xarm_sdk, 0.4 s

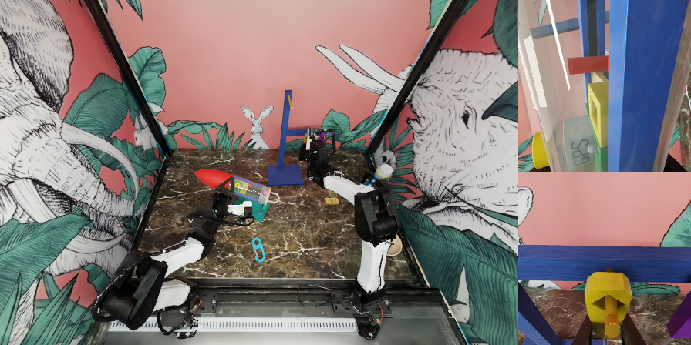R 596 -161 215, 97 4 -24, 5 -100 1, 23. L 356 163 228, 94 -33 6, 11 15 -98, 70. Camera -106 52 886, 62 0 -78, 0 -100 0
right.set_servo_cartesian([595.8, -161.4, 215.2, 177.4, -76.0, 5.3])
right.set_gripper_position(206)
left.set_servo_cartesian([356.3, 162.7, 228.1, -86.4, 10.1, -108.5])
left.set_gripper_position(643)

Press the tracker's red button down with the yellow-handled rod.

right.set_servo_cartesian([595.2, -162.6, 213.3, 176.8, -75.5, 5.8])
right.set_gripper_position(427)
left.set_servo_cartesian([356.4, 162.8, 228.0, -86.5, 10.1, -108.5])
left.set_gripper_position(272)
